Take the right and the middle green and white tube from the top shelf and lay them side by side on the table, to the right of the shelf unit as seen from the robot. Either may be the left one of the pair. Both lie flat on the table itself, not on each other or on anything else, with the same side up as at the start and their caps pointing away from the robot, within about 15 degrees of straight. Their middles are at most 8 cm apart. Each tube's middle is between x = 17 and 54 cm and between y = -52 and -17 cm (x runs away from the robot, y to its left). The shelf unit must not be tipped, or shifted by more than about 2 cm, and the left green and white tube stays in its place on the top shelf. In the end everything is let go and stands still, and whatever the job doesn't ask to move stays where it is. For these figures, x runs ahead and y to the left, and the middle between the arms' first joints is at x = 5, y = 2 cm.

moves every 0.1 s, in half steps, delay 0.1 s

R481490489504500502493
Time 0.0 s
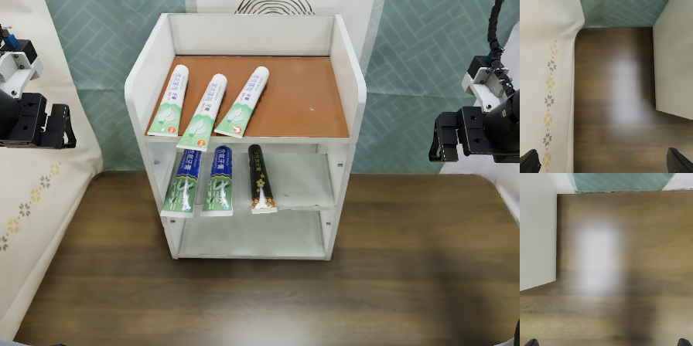C544 R577592351500589545600501498094 L421588357499586550600502498093

R462482479510502503494
R431466461519504507486
R410450449527508508489
R394438448535512511482
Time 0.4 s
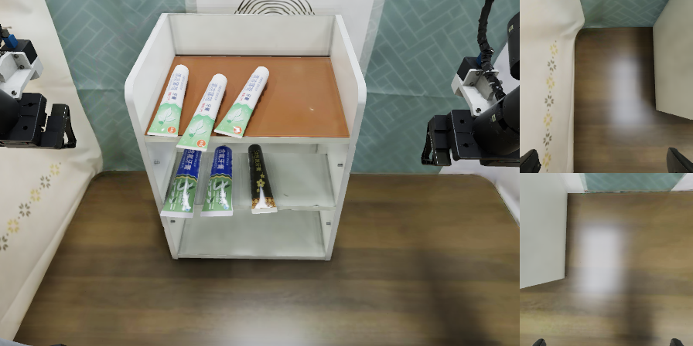C544 R569590348497587549600503500081 L421588357499586550600502498093

R390438452535520513488
R389440469535528515485
R392442484535536515491
R396436508537546517491
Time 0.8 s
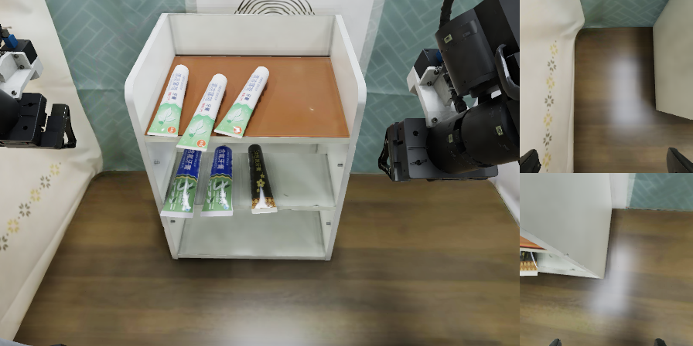C544 R545581337489578561599507509061 L421588357499586550600502498093

R400432528539552517495
R403442548535552513495
R402450558533548511500
R403458568529540510500
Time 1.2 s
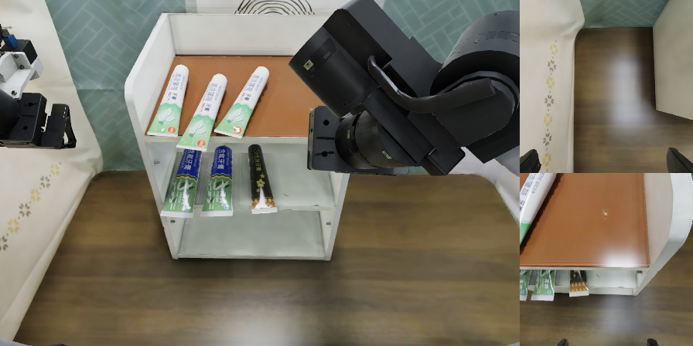C544 R522576340493569572599510499053 L421588357499586550600502498093

R401458572525532510500
R411464569521524508500
R417474565516518505500
R443484547510512501500
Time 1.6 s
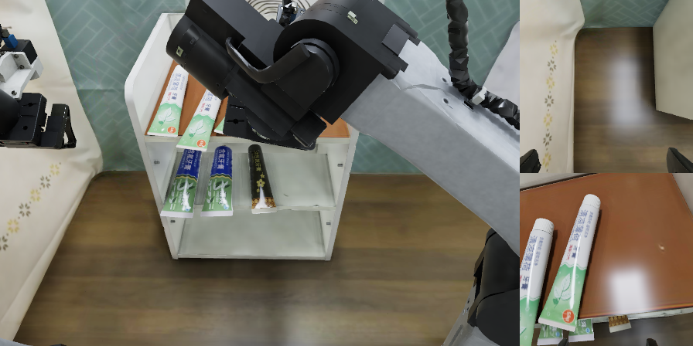C544 R503573351500563578598515488052 L421588357499586550600502498093

R461484535508510499500
R487486517506508498500
R505486508506508498500
R514492501506506496500
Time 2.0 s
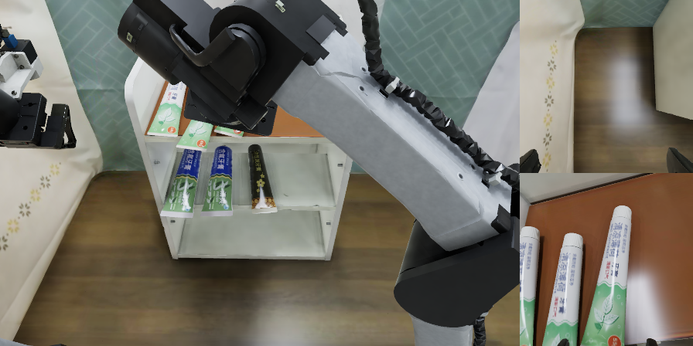C544 R494572357501561579598517486052 L421588357499586550600502498093

R514492501506506498500
R512490501506506498500
R512490501506504498500
R510490501506504500500
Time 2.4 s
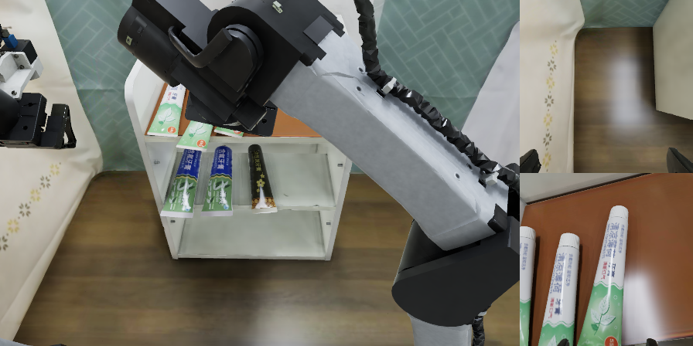C544 R495572357503561579598515484052 L421588357499586550600502498093

R506490500
R504492500
R504494498
R502494498
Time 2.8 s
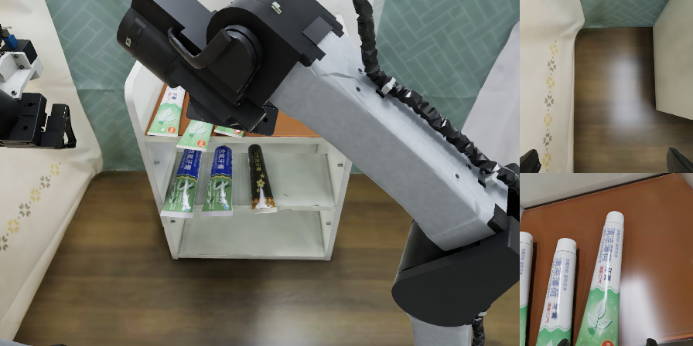C544 R495572357505560580597515483052 L421588357499586550600502498093

R502496498
R500496500
hold
hold
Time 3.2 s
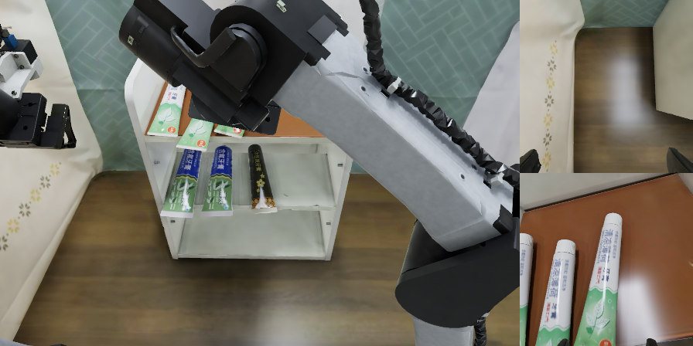C544 R496571357505559580597515483052 L421588357499586550600502498093

hold
hold
R500502526506512498500
R502502552512524495500
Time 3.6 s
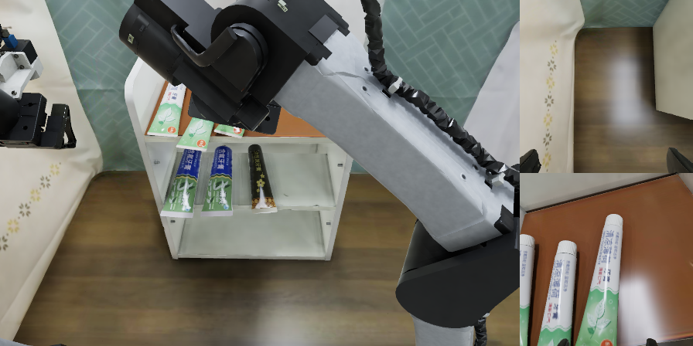C544 R496571357504559581597516483052 L421588357499586550600502498093

R506508580516530495500
R513524595513532489500
R518528575507524487500
R513524565504514496500
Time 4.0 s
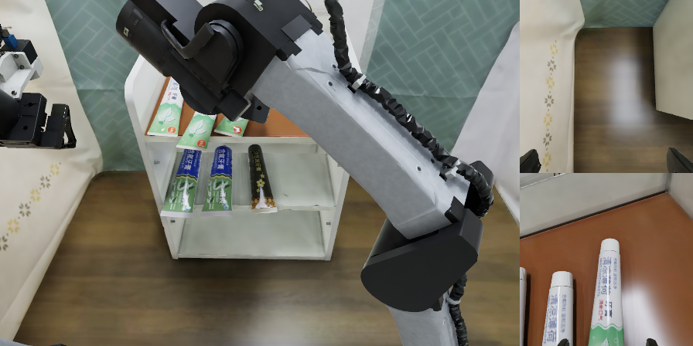C544 R497571367515553583595516472052 L421588357499586550600502498093

R510522553500504500500
R510526551496502500500
R510520545494498502500
R503512532494496506500
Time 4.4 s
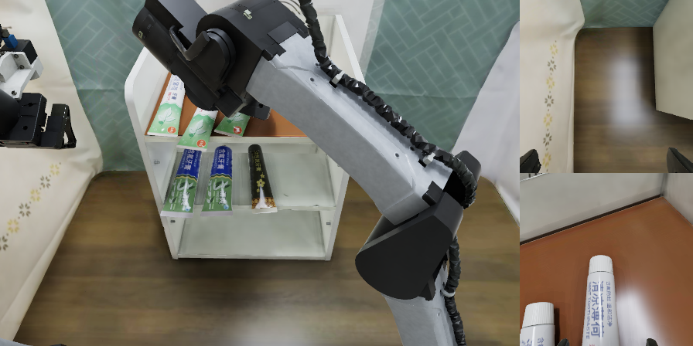C544 R499576375521553582593514467052 L421588357499586550600502498093

R498518524490494505500
R497520518490494503500
R499520516490494503500
R497520514490494503500
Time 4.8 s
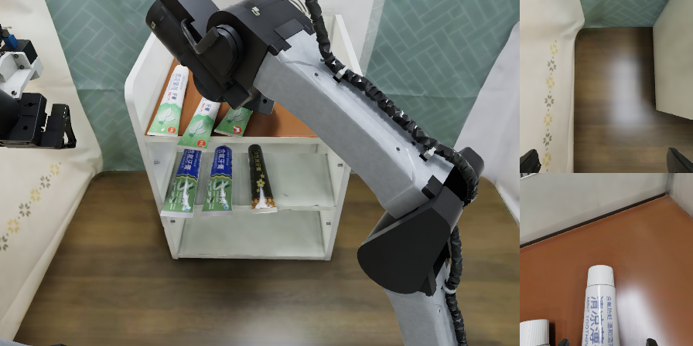C544 R500577379519555581593516467052 L421588357499586550600502498093

R497524514490496503500
R499522514492496503500
R499520512492496501500
R499514508494496500500
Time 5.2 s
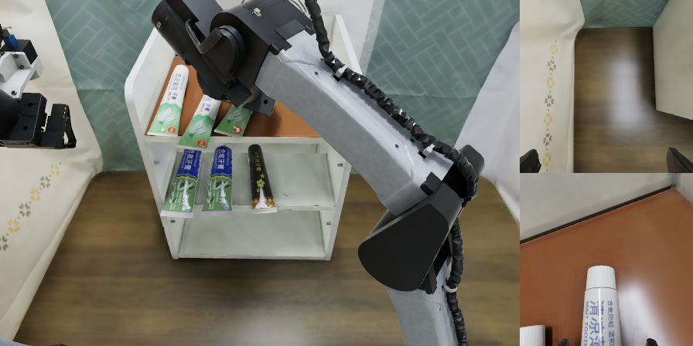C544 R500580380518558580593515468052 L421588357499586550600502498093

R498504506
R498502504
R500502504
R500504504
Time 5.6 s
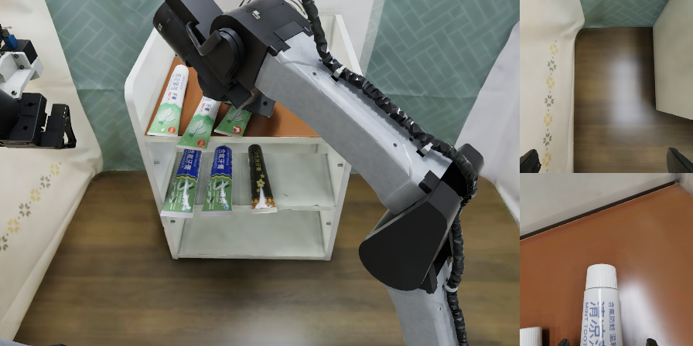C544 R500580380517558579593515468052 L421588357499586550600502498093

R502502504
hold
hold
hold
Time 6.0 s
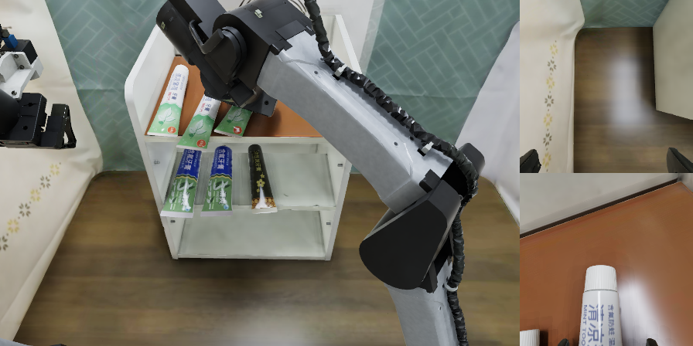C544 R500581381517560579594515469052 L421588357499586550600502498093

hold
R500500500500500500460
R500498500500500500460
R500500500500500500465
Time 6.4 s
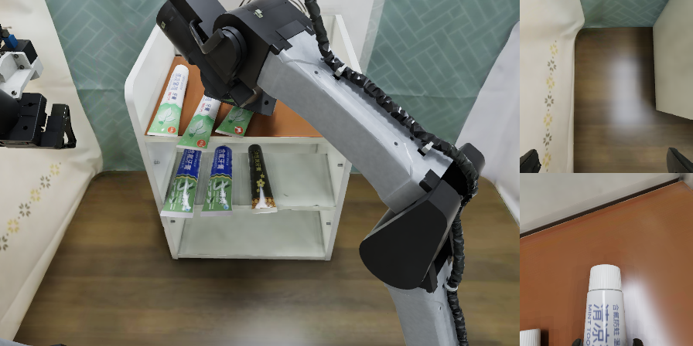C544 R500581381516560579594515469031 L421588357499586550600502498093

R502500500500502500470
R502500500500502500470
R502500500500502500470
R500492496502502500490
R500486494506502498490
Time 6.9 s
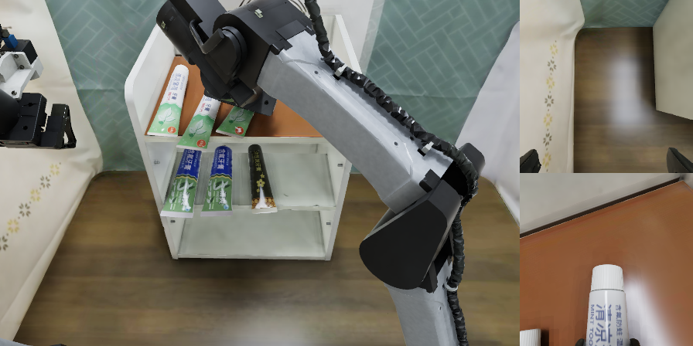C544 R500581381516560579594515469031 L421588357499586550600502498093

R495464484514504495490
R490446477521506490490
R492452479519506492490
R493478489513506491490
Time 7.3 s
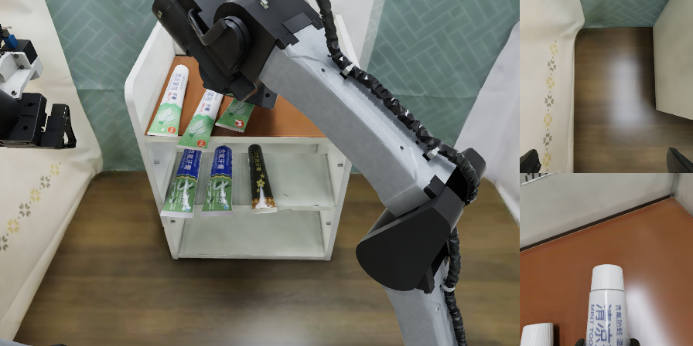C544 R499572378515553583594519470031 L421588357499586550600502498093

R500510500503506490490
R500514506501506492490
R498516506502504494490
R496516506502504494490
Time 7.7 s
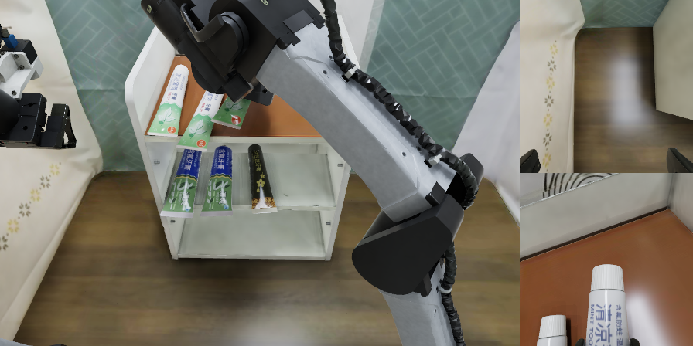C544 R499571377517552584594518470031 L421588357499586550600502498093

R494514504502502494490
R496496502
R498496504
R498498502
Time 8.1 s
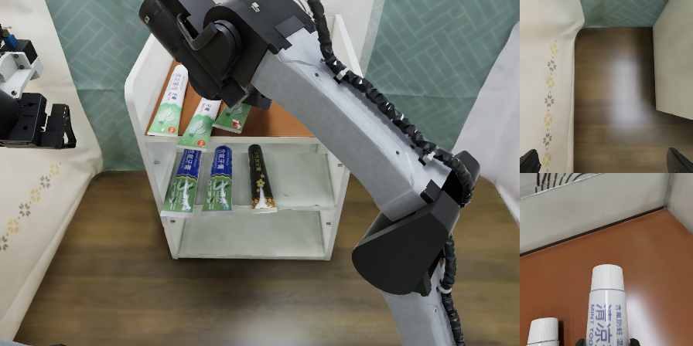C544 R499573378520551584594514469031 L421588357499586550600502498093

hold
hold
hold
R515484489
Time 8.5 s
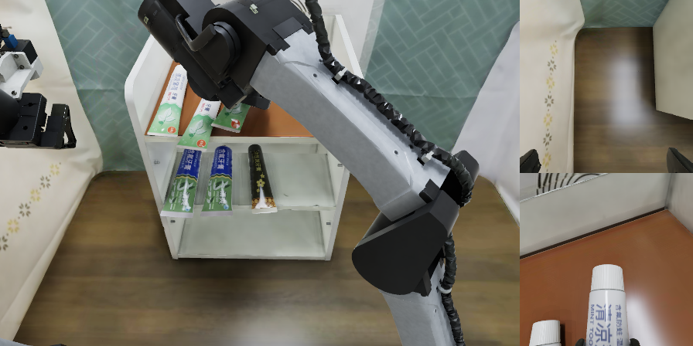C544 R499573378520550584594515468031 L421588357499586550600502498093

R530468478502496500490
R559444461504492500490
R584418445506488500490
R605394438510482503490
R620390438510480505490
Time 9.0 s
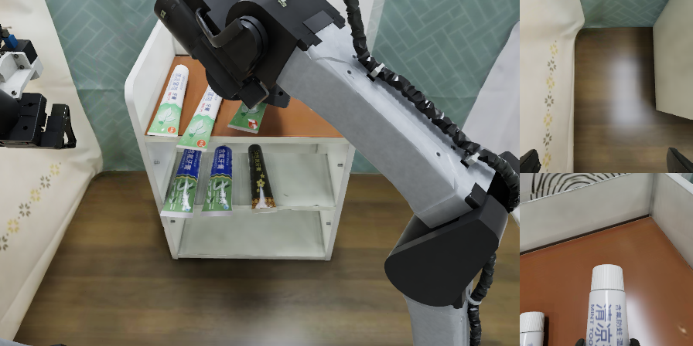C544 R507567373519549585595513471031 L421588357499586550600502498093

R630412446504476502490
R627430456502472500490
R626460470498468496490
R621478480496464496490
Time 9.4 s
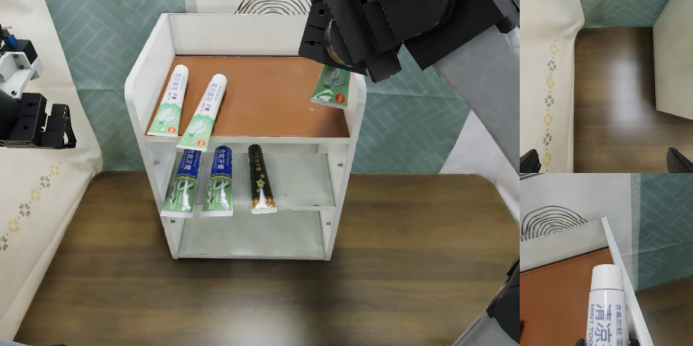C544 R532552364514545588596517477031 L421588357499586550600502498093

R612506493494460498490
R600524502494454500490
R569564515492450501490
R542586527494448502490
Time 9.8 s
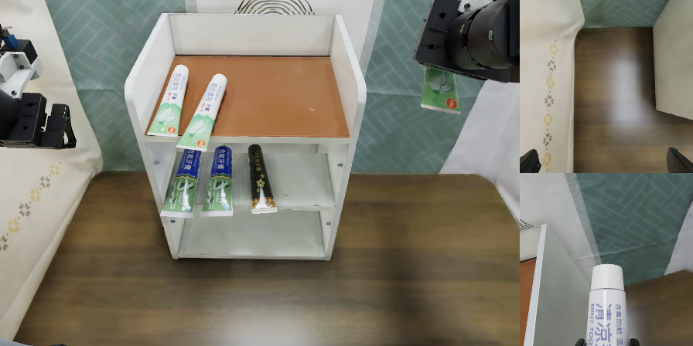C544 R562555361513550585596515477031 L421588357499586550600502498093

R505608540496450504490
R487610545502456506490
R478606548508464505490
R480600548512474503490
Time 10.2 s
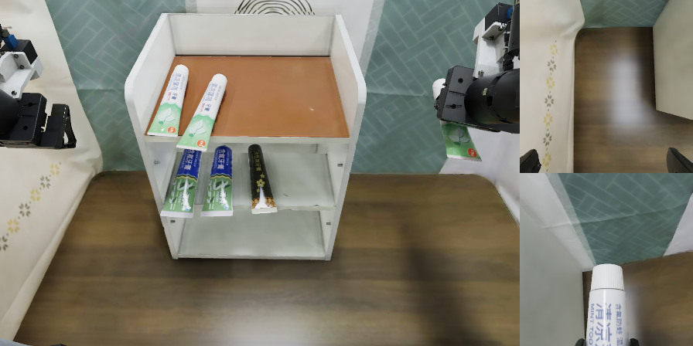C544 R570580364502562578598515486031 L421588357499586550600502498093

R486594547516480503490
R492596549516484503490
R494598547518488503490
R494598547518490503490
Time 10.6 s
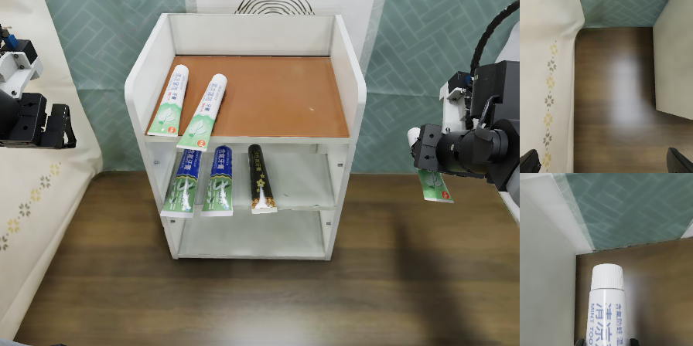C544 R570606368497567575598516490031 L421588357499586550600502498093

R491602545520490502490
R491602545522490502490
R491608543522490502490
R491606541522490502490
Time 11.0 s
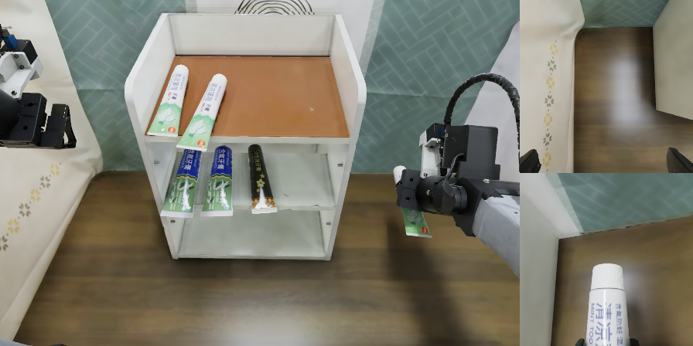C544 R570631369497568573598516490031 L421588357499586550600502498093

R491592541524490502490
R491578543526490502490
R491552543528490502490
R491534543530490502490
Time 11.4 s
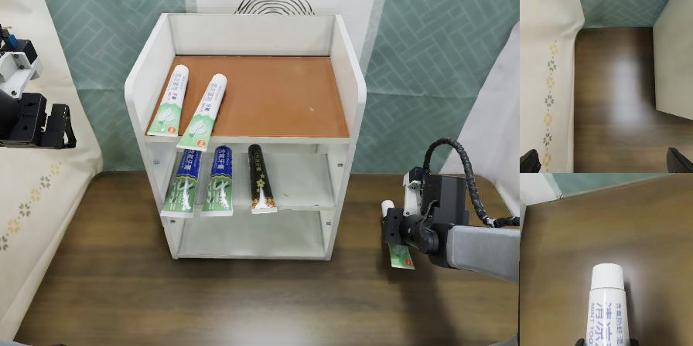C544 R570655369496570572598516490031 L421588357499586550600502498093

R489512539528490502490
R489502535526490502490
R490496525520490502490
R487500517514490503490
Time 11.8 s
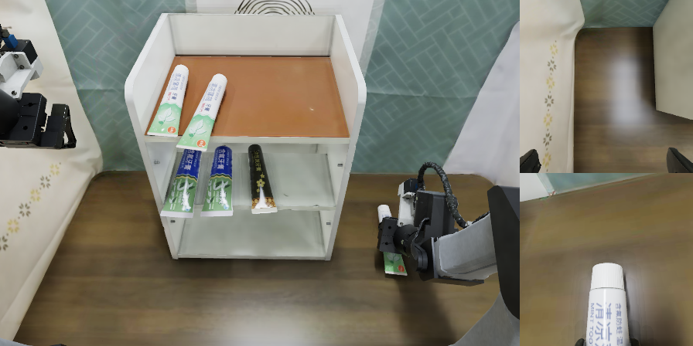C544 R571661373497564577598516491031 L421588357499586550600502498093

R487498509508490503490
R486498505504490504490
R486500503502490504490
R486500503502490504490
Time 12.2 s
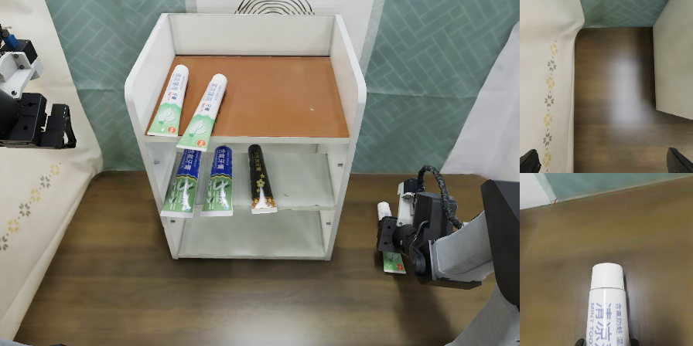C544 R571661374497561579598515492031 L421588357499586550600502498093

R486500503502490504490
R486500503502490504490
R488498501502492504490
R492500501502494504490
R496500500
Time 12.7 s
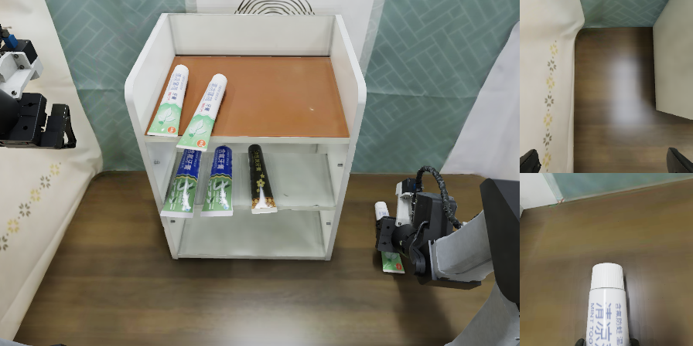C544 R570661374494560579599517495031 L421588357499586550600502498093

hold
hold
hold
R500500500500502500519
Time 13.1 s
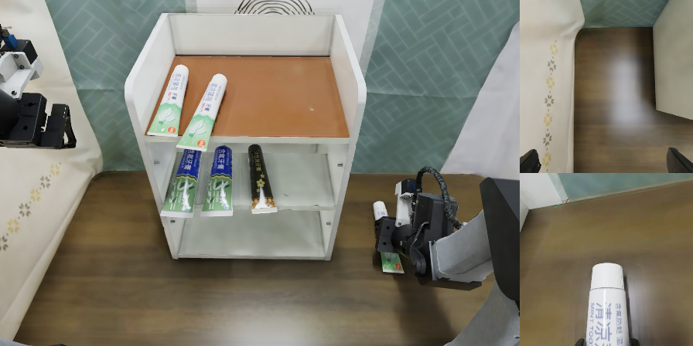C544 R569661374492560580598518497031 L421588357499586550600502498093

R500500500500502498519
R502500500498502500518
hold
hold
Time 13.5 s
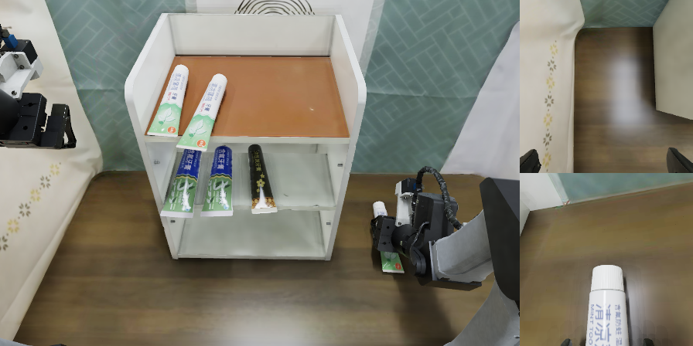C544 R569661374492559580598518497049 L421588357499586550600502498093

hold
hold
R500478496
R499450492
R499408486
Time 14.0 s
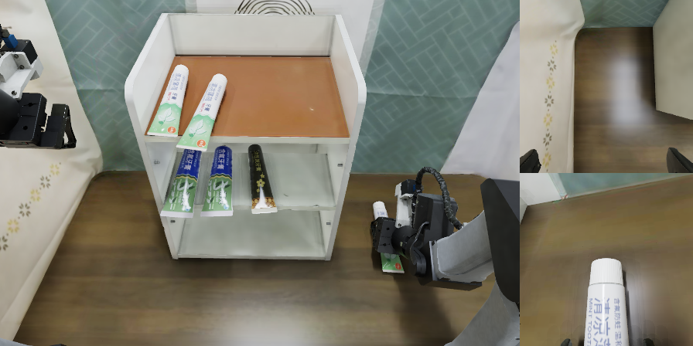C544 R569661373492561579598518496049 L421588357499586550600502498093

R500382480
R493374458498498500500
R487384433488498501500
R475400412478496502500
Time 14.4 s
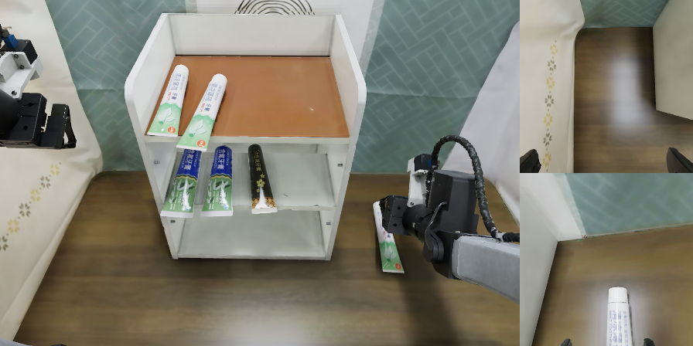C544 R569635370493554584599517498049 L421588357499586550600502498093

R466408400472494502500
R460416393468492503500
R455420387466492503500
R451418387468492503500
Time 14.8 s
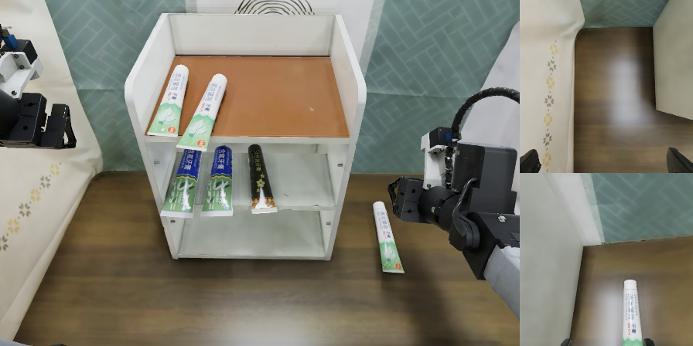C544 R564617360490556582599516501049 L421588357499586550600502498093

R447416390470494502500
R440414400474496500500
R439412411478500500500
R432412429486506499500
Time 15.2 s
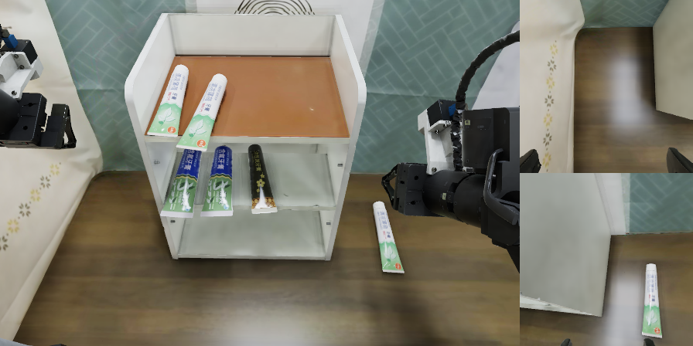C544 R552598345482561577598517509049 L421588357499586550600502498093

R434416447490514499500
R426426476494520496500
R426426498502528496500
R417436519506532498500
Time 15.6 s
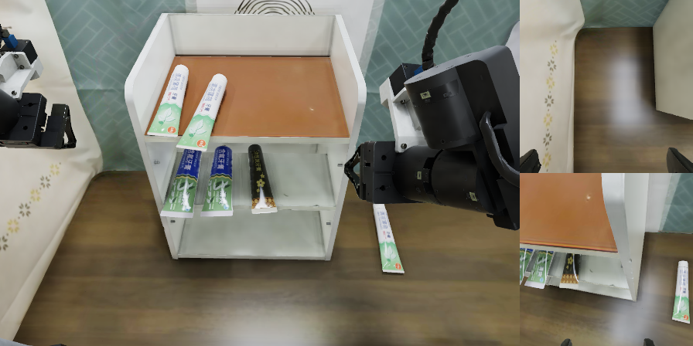C544 R533582337475564573597518518049 L421588357499586550600502498093

R410442529510532499500
R403452538512530501500
R393460544512524501500
R389464547510522501500
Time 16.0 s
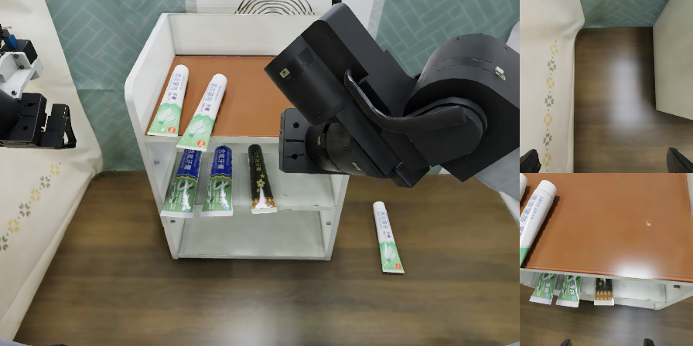C544 R512575341482564575598515510049 L421588357499586550600502498093

R383470549510518501500
R393482546508514499500
R407492539506512498500
R436494529504510498500
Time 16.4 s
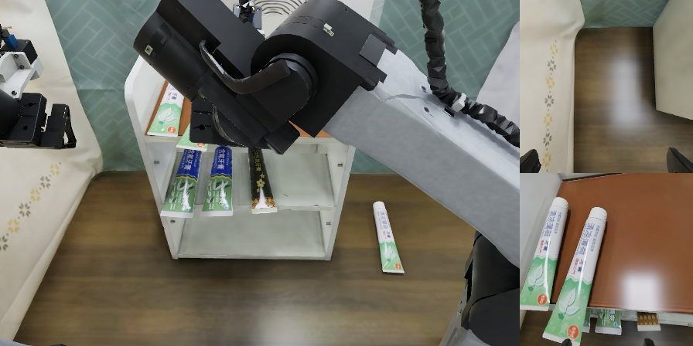C544 R488572350486561578599517505049 L421588357499586550600502498093

R458494521504508498500
R487498509502506496500
R502498502502506494500
R508500499502504494500
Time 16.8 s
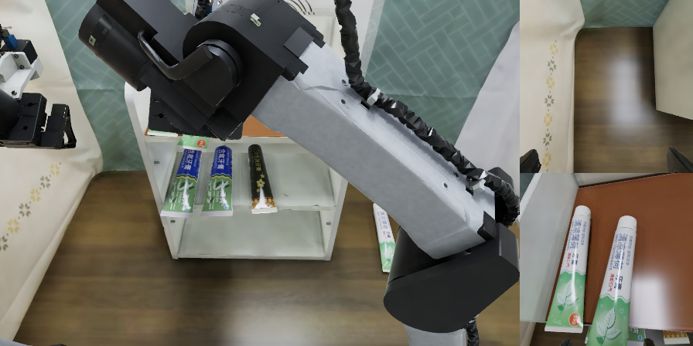C544 R481571353487560579598518503049 L421588357499586550600502498093

R508502499502504494500
R506504500502504494500
R504504500502504494500
hold
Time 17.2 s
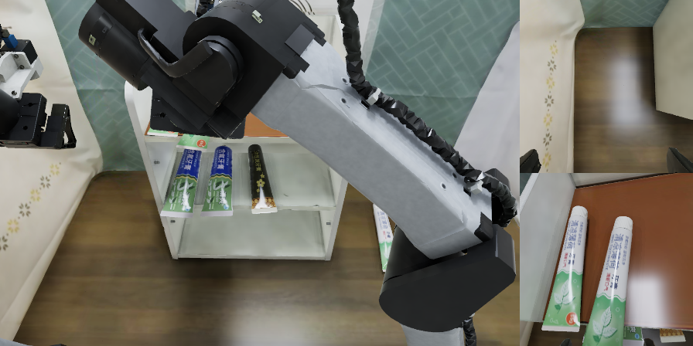C544 R482571353488560579599517502049 L421588357499586550600502498093

hold
hold
hold
R498498520508510501500
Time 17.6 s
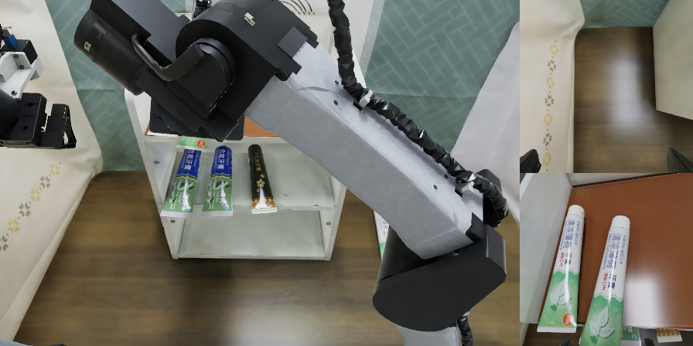C544 R482571353490560579599515501049 L421588357499586550600502498093

R493498539516520501500
R493506563520526500500
R492510577520528500500
R499504562516522503500
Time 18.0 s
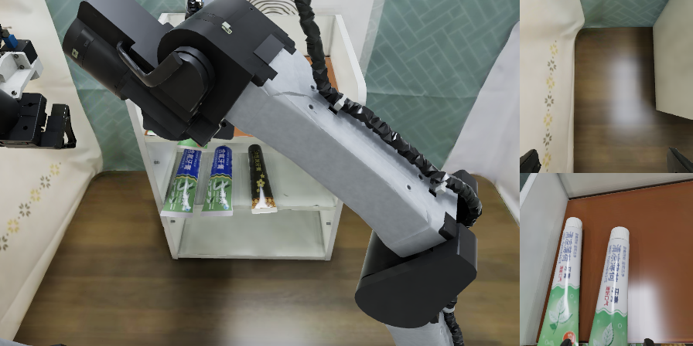C544 R481572357497555583599513495049 L421588357499586550600502498093

R507506558508514505500
R508508548502508506500
R508514546498504506500
R507512540496500506500
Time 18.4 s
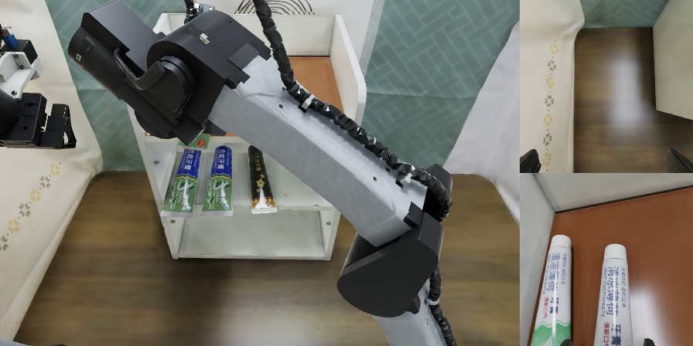C544 R481575366504552585598514487049 L421588357499586550600502498093

R500518528492496505500
R497514518490494505500
R497508514490492507500
R495510514490494507500
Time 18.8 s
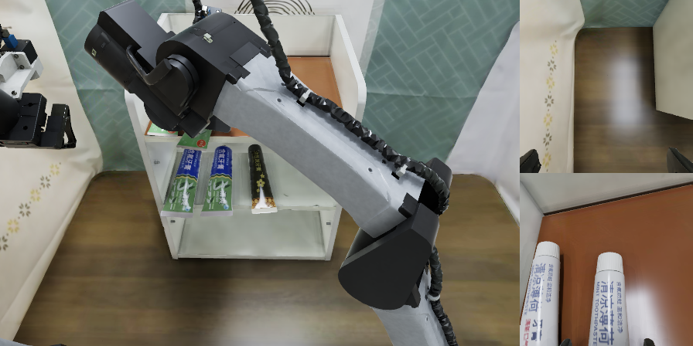C544 R482578370505554584598513485049 L421588357499586550600502498093

R495512514490494505500
R495514514490494505500
R495518512490494503500
R495518510490494501500
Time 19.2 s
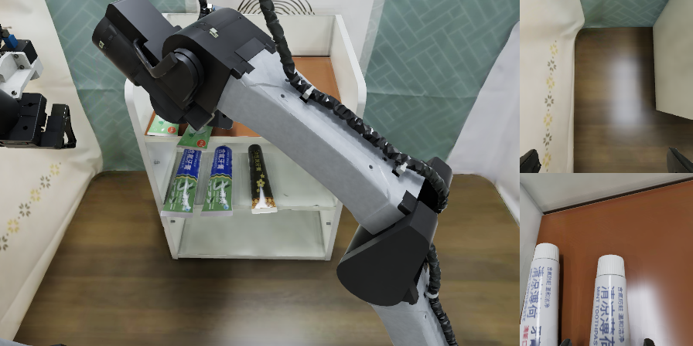C544 R482579371503557582598516486049 L421588357499586550600502498093

R495516508492494501500
R494514506494494500500
R498510504496496500500
R498508504
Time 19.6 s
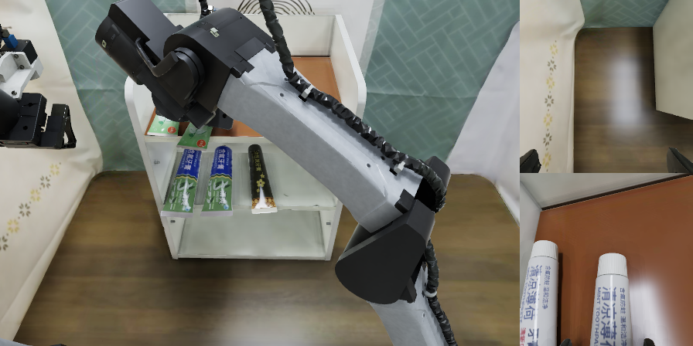C544 R482580372502558581598515486049 L421588357499586550600502498093

R498502504
R500498504
hold
hold
